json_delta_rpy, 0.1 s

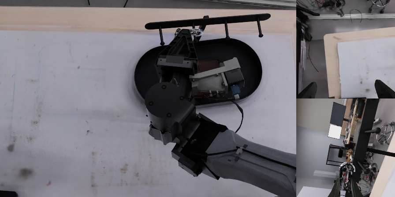R 320 -94 212, 99 -15 -8, -11 -25 -96, 17. L 274 350 322, 49 -1 -87, 0 -100 1, 92. Camera -6 -8 863, 30 -4 -95, 7 -100 6

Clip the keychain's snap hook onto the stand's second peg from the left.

{"right": {"position": {"x": 2.7, "y": -0.8, "z": 0.4}, "rotation": {"roll": 0.5, "pitch": -0.1, "yaw": -0.4}, "grip": 0.00}}
